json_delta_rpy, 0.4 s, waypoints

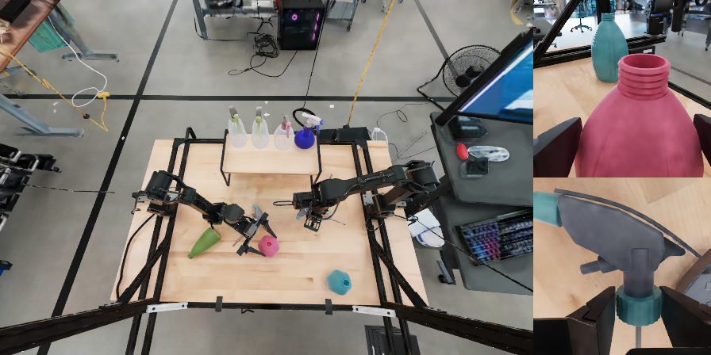R -22 -184 76, -1 -1 -100, 92 -38 0, 27. L -156 5 101, -54 -82 -18, -84 54 0, 72. Camera -253 8 928, 42 1 -91, 1 -100 0

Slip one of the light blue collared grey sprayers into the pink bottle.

{"right": {"position": {"x": -6.3, "y": 8.9, "z": 11.7}, "rotation": {"roll": 3.8, "pitch": 0.5, "yaw": 1.5}, "grip": 0.00}, "left": {"position": {"x": 0.5, "y": -0.2, "z": -0.7}, "rotation": {"roll": 0.0, "pitch": 0.0, "yaw": 0.1}, "grip": 0.39}}
